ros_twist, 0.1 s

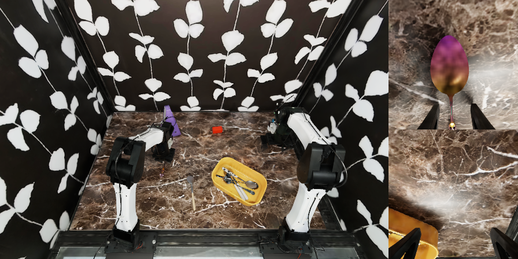R 380 -325 124, -1 0 -100, -2 -100 0, 92. L 368 206 17, -1 -2 -100, -18 -98 2, 40. Camera -117 60 877, 63 0 -77, 0 -100 1

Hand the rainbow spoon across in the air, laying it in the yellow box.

right_twist: {linear: {x: 0.000, y: 0.000, z: 0.000}, angular: {x: 0.00, y: 0.00, z: 0.00}}
right_gripper: {position: 0.092}
left_twist: {linear: {x: 0.000, y: 0.000, z: 0.000}, angular: {x: 0.00, y: 0.00, z: 0.00}}
left_gripper: {position: 0.041}
